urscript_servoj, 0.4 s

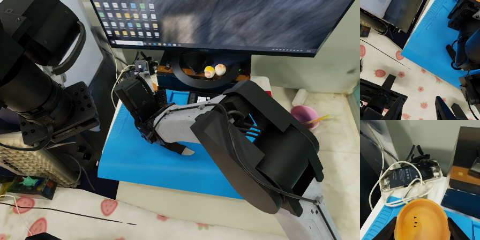R joints 49 134 86 16 32 21, 457 143 45, 87 20 -45, 20 -98 -4, 63. L joints -16 74 80 -87 -3 -45, 217 198 214, 17 2 -99, 48 -87 7, 44. Camera 39 -3 542, 53 7 -84, 6 -100 -4
servoj([0.8615, 2.3431, 1.4964, 0.2796, 0.5586, 0.3607]) # right
rq_move(86) # right
servoj([-0.2711, 1.2853, 1.3876, -1.5143, -0.0569, -0.7829]) # left
rq_move(137) # left

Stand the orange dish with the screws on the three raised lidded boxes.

servoj([0.8475, 2.3777, 1.5036, 0.3067, 0.5152, 0.3473]) # right
rq_move(196) # right
servoj([-0.2711, 1.2853, 1.3878, -1.5148, -0.0570, -0.7816]) # left
